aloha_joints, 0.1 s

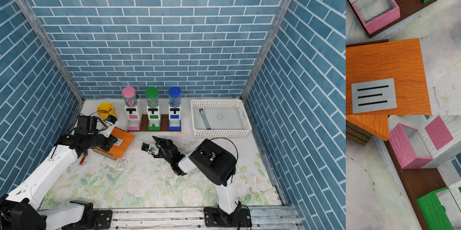R joints 46 113 43 52 6 -44, 356 39 69, 73 61 -31, 62 -40 68, 46. L joints -10 70 55 -39 12 17, 310 217 167, 54 -30 -79, -51 -86 -2, 19. Camera -120 -62 867, 64 -1 -77, -1 -100 0
[-0.174, 1.216, 0.965, -0.684, 0.211, 0.301, 0.20, 0.800, 1.975, 0.749, 0.913, 0.106, -0.768, 0.50]

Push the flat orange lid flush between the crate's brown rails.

[-0.272, 1.279, 0.906, -0.537, 0.160, 0.221, 0.01, 0.779, 1.895, 0.755, 0.881, 0.189, -0.659, 0.50]
